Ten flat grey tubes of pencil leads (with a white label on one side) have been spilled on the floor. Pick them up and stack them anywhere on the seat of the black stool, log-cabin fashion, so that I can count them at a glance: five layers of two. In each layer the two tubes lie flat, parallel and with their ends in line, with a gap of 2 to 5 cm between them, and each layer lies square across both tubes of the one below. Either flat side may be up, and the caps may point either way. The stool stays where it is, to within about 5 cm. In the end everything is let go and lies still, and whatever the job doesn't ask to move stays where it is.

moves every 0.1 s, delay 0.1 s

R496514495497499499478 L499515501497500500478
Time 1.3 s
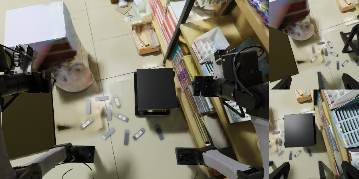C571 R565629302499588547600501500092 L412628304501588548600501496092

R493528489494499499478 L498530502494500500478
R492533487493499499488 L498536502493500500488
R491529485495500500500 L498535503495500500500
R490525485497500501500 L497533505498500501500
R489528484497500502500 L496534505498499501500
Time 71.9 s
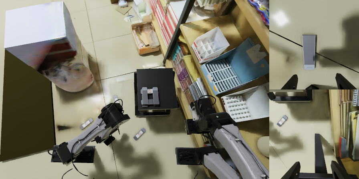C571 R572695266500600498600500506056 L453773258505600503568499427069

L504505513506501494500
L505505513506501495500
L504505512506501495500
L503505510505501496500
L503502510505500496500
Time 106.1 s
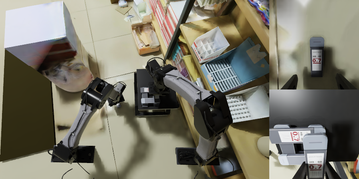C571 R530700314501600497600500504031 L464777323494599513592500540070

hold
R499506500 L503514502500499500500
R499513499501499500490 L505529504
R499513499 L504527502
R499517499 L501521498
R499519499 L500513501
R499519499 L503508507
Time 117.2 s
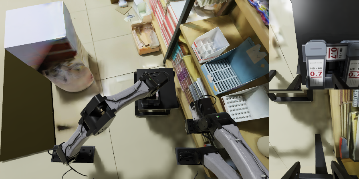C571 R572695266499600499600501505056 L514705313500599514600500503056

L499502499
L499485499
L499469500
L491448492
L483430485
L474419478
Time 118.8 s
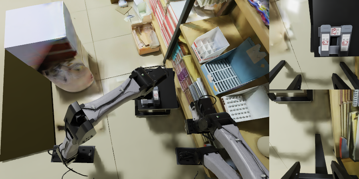C571 R572695266499600499600501505056 L505678305499599513600501503056

L500494500
L502497501
L502498502
L502499502
hold
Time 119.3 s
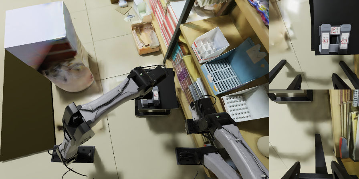C571 R572695266499600499600501505056 L505676305499599514600500503056

hold
hold
hold
hold
hold
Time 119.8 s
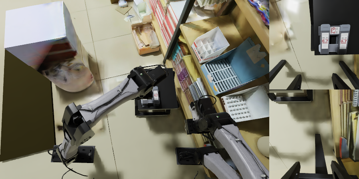C571 R572695266499600499600501505056 L505676305499599514600500502056

hold
hold
hold
hold
hold
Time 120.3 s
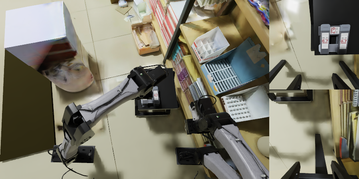C571 R572695266499600499600501505056 L505676305499599514600500502056

hold
hold
hold
hold
hold
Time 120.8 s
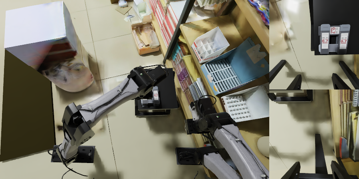C571 R572695266499600499600501505056 L505676305499599514600500502056

done
